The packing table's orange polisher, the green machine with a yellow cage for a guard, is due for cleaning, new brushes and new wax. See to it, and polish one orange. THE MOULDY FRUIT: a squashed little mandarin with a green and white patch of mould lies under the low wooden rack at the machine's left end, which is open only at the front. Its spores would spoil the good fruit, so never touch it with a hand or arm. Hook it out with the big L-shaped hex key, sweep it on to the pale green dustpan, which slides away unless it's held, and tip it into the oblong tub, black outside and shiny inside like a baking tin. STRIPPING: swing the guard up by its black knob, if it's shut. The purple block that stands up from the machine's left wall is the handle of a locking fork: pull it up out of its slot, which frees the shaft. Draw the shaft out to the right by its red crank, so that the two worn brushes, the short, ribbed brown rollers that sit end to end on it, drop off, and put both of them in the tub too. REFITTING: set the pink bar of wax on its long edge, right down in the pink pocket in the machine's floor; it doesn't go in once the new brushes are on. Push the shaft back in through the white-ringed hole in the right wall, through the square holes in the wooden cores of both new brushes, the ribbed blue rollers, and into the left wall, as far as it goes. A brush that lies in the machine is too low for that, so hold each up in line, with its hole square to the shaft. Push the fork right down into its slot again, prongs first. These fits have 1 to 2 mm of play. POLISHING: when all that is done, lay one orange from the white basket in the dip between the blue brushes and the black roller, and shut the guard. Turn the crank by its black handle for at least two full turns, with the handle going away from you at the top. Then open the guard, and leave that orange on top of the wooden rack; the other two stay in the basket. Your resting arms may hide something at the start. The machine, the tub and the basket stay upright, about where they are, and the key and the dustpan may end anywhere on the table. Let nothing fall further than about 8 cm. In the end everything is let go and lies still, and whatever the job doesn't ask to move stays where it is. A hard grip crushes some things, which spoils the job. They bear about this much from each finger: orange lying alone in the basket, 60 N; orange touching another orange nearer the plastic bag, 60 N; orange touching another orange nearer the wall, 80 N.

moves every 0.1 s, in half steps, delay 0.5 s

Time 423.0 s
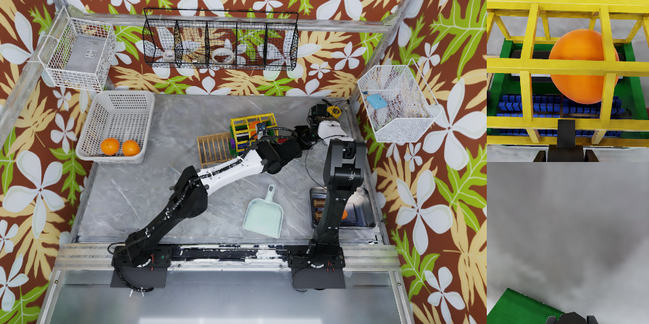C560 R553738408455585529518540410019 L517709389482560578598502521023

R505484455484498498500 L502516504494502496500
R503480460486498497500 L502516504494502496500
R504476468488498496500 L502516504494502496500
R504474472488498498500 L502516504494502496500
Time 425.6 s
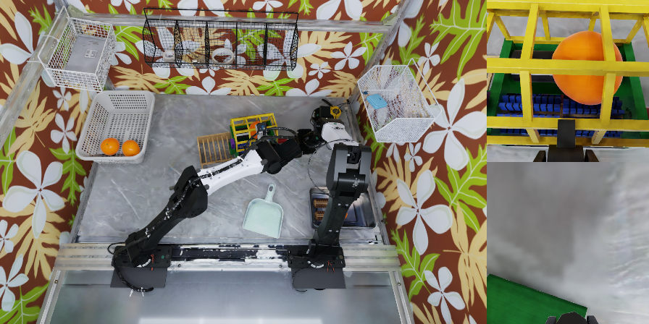C560 R555734401456587523519534408019 L517709389482560578598502521023

R500478496 L502516504494502496500
R500478496 L502516504494502496500
R500478494 L502516504494502496500
R500478496 L502516504494502496500
R500480496 L502516504494502496500
R499482498 L502516504494502496500
R499484498 L502516504494502496500
R499484498 L502516504494502496500
R501478491 L502516504494502496500
R502470484 L502516504494502496500
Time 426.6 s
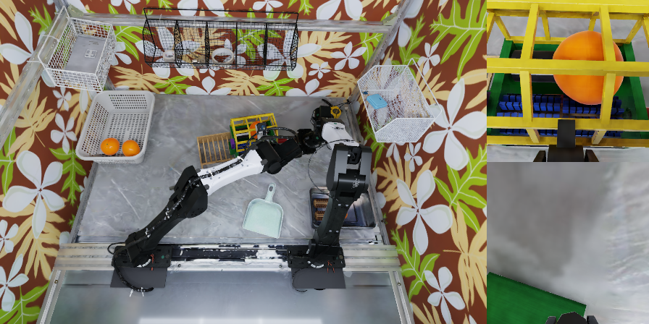C560 R555733401457587523519533408019 L517709389482560578598502521023

R503452486 L502516504494502496500
R500438489 L502516504494502496500
R495430509 L502516504494502496500
R492424527 L502516504494502496500
R488428544 L502516504494502496500
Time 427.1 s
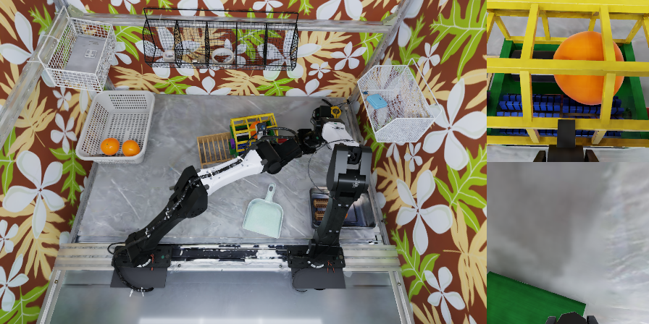C560 R555731400457587522519533408019 L517709389482560578598502521023

R484448550 L502516504494502496500
R485470543494500502500 L502516504494502496500
R483468553 L502516504494502496500
R480474560 L502516504494502496500
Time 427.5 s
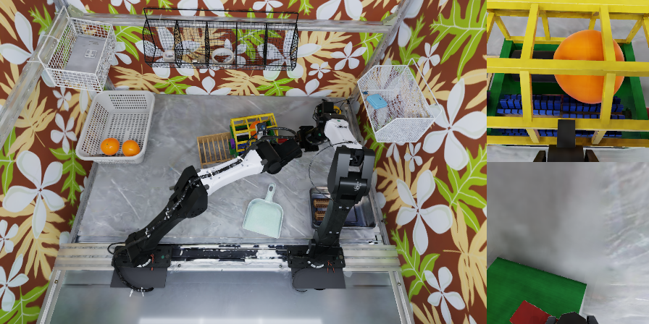C560 R555722401457587523519534408019 L517709389482560578598502521023

R479478569506500504500 L502516504494502496500
R478490568509500505500 L502516504494502496500
R479498569513500505500 L502516504494502496500
R481510564516502506500 L502516504494502496500
